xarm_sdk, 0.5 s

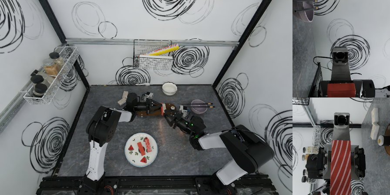R 344 -64 170, 64 77 0, 0 0 -100, 43. L 395 -32 169, -1 -100 0, 0 0 100, 24. Camera -57 67 800, 64 -2 -77, -1 -100 1
right.set_servo_cartesian([344.2, -64.5, 169.8, -90.1, -0.2, -39.8])
right.set_gripper_position(405)
left.set_servo_cartesian([395.2, -32.3, 169.4, 90.0, -0.1, -0.4])
left.set_gripper_position(224)

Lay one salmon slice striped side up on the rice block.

right.set_servo_cartesian([357.1, -54.1, 170.2, -90.0, -0.1, -40.8])
right.set_gripper_position(406)
left.set_gripper_position(125)
